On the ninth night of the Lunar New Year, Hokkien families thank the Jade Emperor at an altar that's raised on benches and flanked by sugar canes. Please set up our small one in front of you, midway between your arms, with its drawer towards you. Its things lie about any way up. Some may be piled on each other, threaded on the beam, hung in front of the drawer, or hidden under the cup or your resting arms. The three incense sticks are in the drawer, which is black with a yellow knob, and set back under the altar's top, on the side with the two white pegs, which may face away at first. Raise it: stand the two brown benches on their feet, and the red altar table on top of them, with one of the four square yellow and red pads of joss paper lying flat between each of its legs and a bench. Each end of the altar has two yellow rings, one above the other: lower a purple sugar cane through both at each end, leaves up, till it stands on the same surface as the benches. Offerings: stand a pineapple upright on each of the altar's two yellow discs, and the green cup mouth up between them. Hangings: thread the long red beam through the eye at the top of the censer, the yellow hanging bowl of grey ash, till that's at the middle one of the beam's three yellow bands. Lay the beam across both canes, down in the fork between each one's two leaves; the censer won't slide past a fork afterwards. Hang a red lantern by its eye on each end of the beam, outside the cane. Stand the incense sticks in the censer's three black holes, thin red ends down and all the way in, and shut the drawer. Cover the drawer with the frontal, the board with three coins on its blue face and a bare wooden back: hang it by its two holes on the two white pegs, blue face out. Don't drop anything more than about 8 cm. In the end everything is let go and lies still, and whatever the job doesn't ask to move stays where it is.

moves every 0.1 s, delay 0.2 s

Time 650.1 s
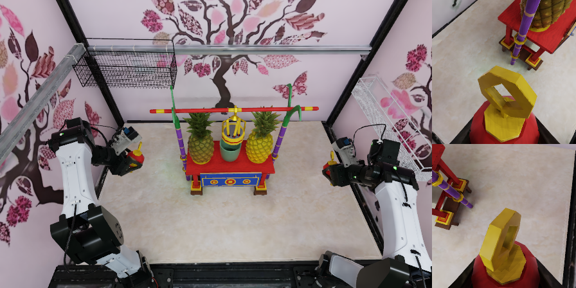C550 R598660361477573565596504529056 L429652365556572542562498421056

R486426548533488513500 L515443531522507473500
R483425545533486511500 L514444530522508473500
R480426541532484510500 L513444530523509474500
R477433533529484508500 L519452518519509479500
R477441525525486506500 L524461507515508484500
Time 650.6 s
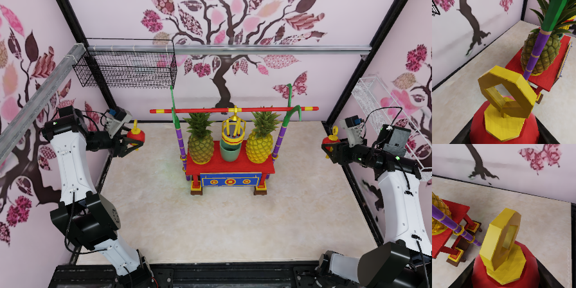C550 R595643377461547580591507540056 L433637377574544550556499417056

R476449518521488504500 L527467499512507488500
R480456512517490503500 L525473496509506491500
R481464508514493501500 L520475496509504494500
R482471504511496501500 L516478497508503496500
R481475503509497500500 L514482497506503497500
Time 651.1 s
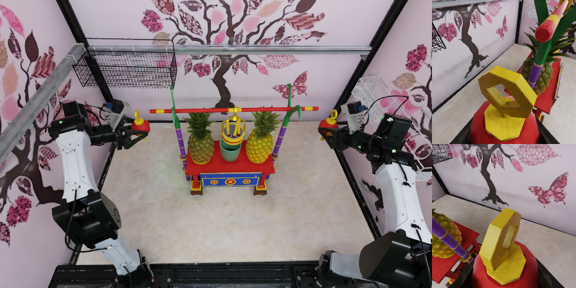C550 R590633383452532581587505550056 L438632379581531550553500415056

R484478501508498500500 L513483498506503498500
R487479500508500500500 L512485498505503498500
R490479500508500500500 L511485497505502498500
R489480499508500500500 L509487498504502498500
R489481499507499500500 L507489498503501498500
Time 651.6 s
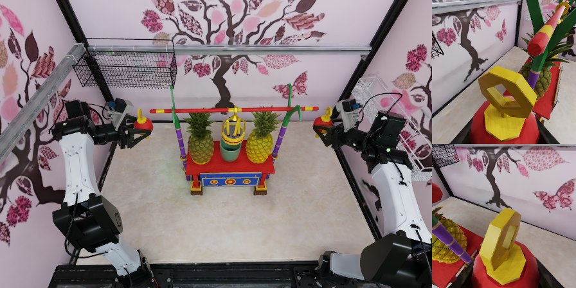C550 R585632384449530581585504552056 L441631379581530550553500415056

R490482499507499500500 L506489499503501498500
R493481499507499500500 L507489498503502499500
R494481499507499500500 L507488498504502499500
R495481499507499500500 L507487497505502500500
R495481499507499500500 L507487497505502500500
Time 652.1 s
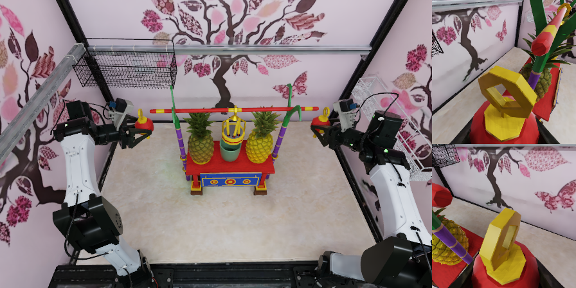C550 R583632384450530581585504552056 L441631380581529550553498415056

R494481499507499500500 L506487497505502500500
R494481499507499500500 L506487497505502500500
R494481499507499500500 L507487497505502500500
R494481499507499500500 L507487497505502500500
R494481499507499500500 L507487497505502500500
R495482499507499500500 L506487497505502500500
R497484500506499500500 L506487497504502500500
R497486500506499500500 L506488497504502499500
R497486500506499500500 L505489497504502499500
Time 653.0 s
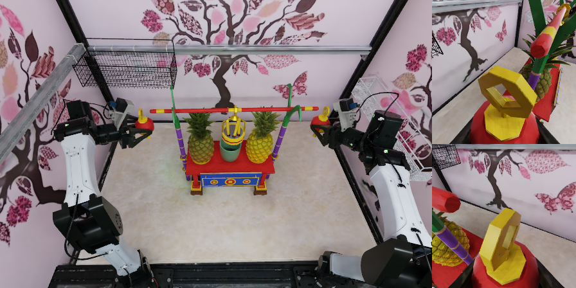C550 R583631384450530581585504552056 L441631380581529550553498415056

R497486500506499500500 L505489497504502499500
R497487500505499500500 L505489497504502499500
R497487500505499500500 L505489497504502499500
R497487500505499500500 L505489497504502499500
R497487500505499500500 L505489497504502499500
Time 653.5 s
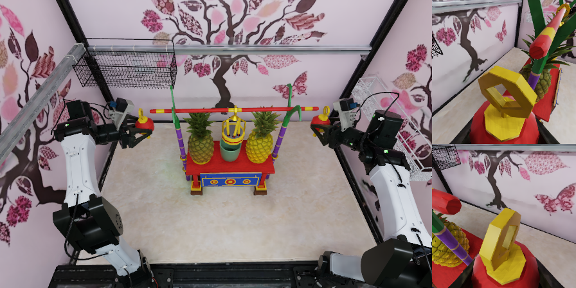C550 R583630384450529581585503552056 L441631380581529550553499415056

R497487500505499500500 L505489497504502499500
R497487500505499500500 L505490497504502499500
R497488499505499500500 L504491498503502499500
R497489499504499500500 L502494499
R498492499 L501496500
R498496500 L501496500
R498497500 L501496500
